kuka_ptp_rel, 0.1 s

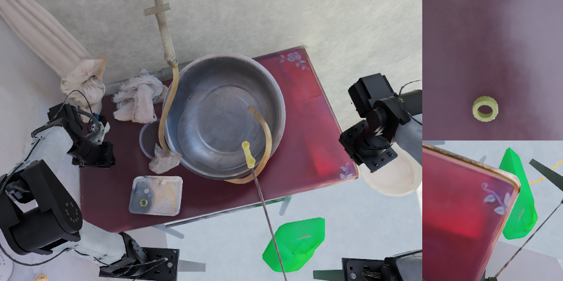R joints 17 88 70 -70 -1 73, 258 -229 130, 3 3 -100, -83 -56 -4, 0. L joints 27 97 59 -47 1 27, 272 443 44, 8 2 -100, 0 -100 -2, 42. Camera -5 -1 855, 39 15 -91, 6 -99 -14

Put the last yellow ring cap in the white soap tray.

L: PTP_REL {A1 -0.06, A2 -0.11, A3 -0.12, A4 -0.03, A5 -0.08, A6 -0.22}
L: GRIP(43.2)
